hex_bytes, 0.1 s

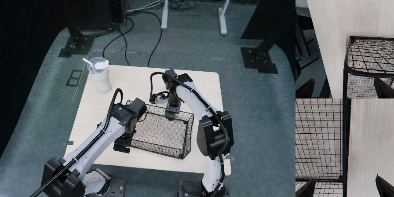R 129 825 388, -1 100 -2, 20 2 98, 91. L -86 769 225, -8 100 0, 18 2 98, 91. Camera 910, 1 87 49, 100 -1 0

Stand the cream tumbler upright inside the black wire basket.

80C8077E77F58088030008047FC7E57FA7FD7FC000
